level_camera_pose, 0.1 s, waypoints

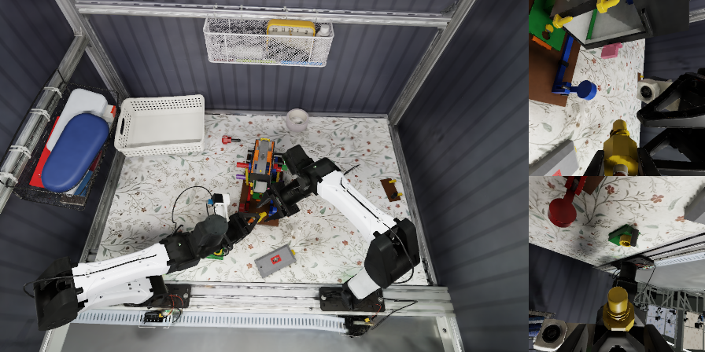R 14 791 314, -70 67 -25, 50 21 -84, 44. L -19 803 296, 70 43 57, 47 -88 8, 25. Camera 981, 1 88 48, 100 -2 0
R503698329430567475550521416044 L495701324570543557547412508025

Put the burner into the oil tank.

R508692330431567473552521417044 L495701324570544556548412508000
